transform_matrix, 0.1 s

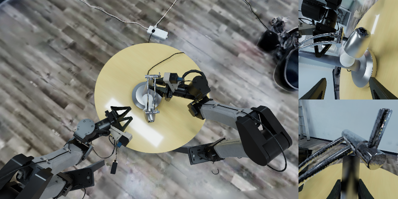R 325 -81 180, 38 92 -3, 92 -38 3, 27. L 227 27 117, 33 -93 -15, -41 1 -91, 72. Camera 97 21 775, 26 -13 -96, -18 -98 8
right matrix: -0.019 0.925 0.380 0.325 0.038 -0.379 0.925 -0.081 0.999 0.033 -0.028 0.180; gripper: 0.027
left matrix: -0.850 -0.410 0.332 0.227 -0.366 0.006 -0.931 0.027 0.379 -0.912 -0.155 0.117; gripper: 0.072

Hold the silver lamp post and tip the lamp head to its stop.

right matrix: 0.007 0.977 0.213 0.301 0.014 -0.213 0.977 -0.068 1.000 -0.004 -0.016 0.190; gripper: 0.000
left matrix: -0.921 -0.306 0.241 0.228 -0.272 0.062 -0.960 0.015 0.279 -0.950 -0.140 0.114
